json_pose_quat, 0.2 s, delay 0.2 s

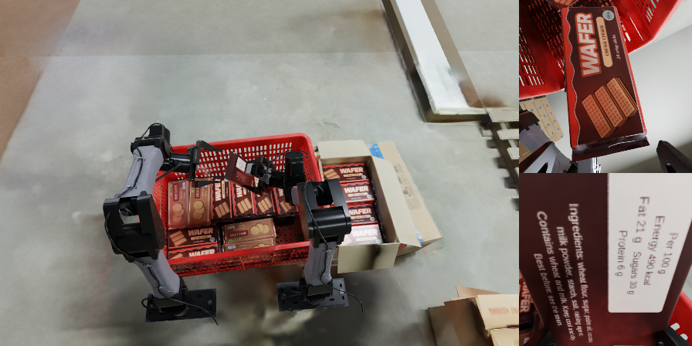R 386 -22 406, 37 90 -24, 91 -29 30, 77. L 368 63 507, 5 -92 -40, 89 -14 44, 91. Camera -86 -44 1294, 47 -2 -88, -7 -100 -1
{"right": {"position": [0.386, -0.022, 0.406], "rotation": [0.260, -0.575, -0.536, -0.561], "gripper": 0.077}, "left": {"position": [0.368, 0.063, 0.507], "rotation": [0.478, 0.706, 0.448, -0.269], "gripper": 0.091}}

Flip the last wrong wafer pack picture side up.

{"right": {"position": [0.377, -0.020, 0.444], "rotation": [0.237, -0.495, -0.571, -0.611], "gripper": 0.071}, "left": {"position": [0.365, 0.053, 0.510], "rotation": [0.477, 0.714, 0.436, -0.270], "gripper": 0.092}}
